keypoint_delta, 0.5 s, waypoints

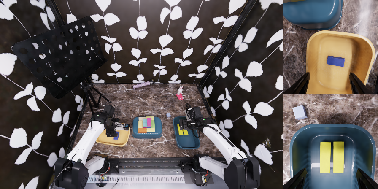R 339 804 351, -3 93 36, 100 3 1, 85. L -160 780 306, 22 96 15, -4 16 -99, 74. Camera 899, 1 78 62, 100 -2 0

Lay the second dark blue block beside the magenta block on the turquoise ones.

R500500500 L475527496500502496517496503
